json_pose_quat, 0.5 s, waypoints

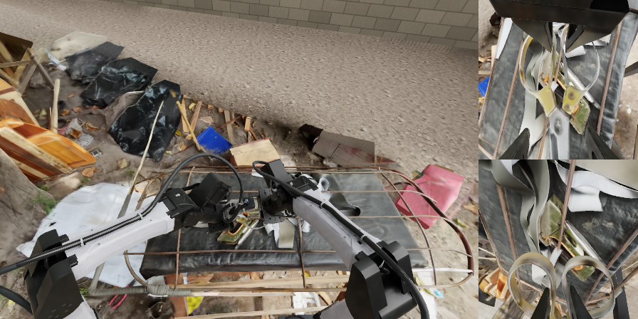R 324 -153 139, 30 25 -92, -93 -14 -34, 16. L 297 -52 164, 35 -46 -81, -94 -20 -29, 53. Camera -70 -59 830, 67 -3 -74, -2 -100 2
{"right": {"position": [0.324, -0.153, 0.139], "rotation": [0.196, -0.754, 0.626, -0.036], "gripper": 0.016}, "left": {"position": [0.297, -0.052, 0.164], "rotation": [0.060, 0.714, -0.630, 0.299], "gripper": 0.053}}

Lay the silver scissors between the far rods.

{"right": {"rotation": [0.196, -0.754, 0.626, -0.035], "gripper": 0.000}, "left": {"position": [0.302, -0.052, 0.137], "rotation": [0.068, 0.722, -0.627, 0.285], "gripper": 0.046}}
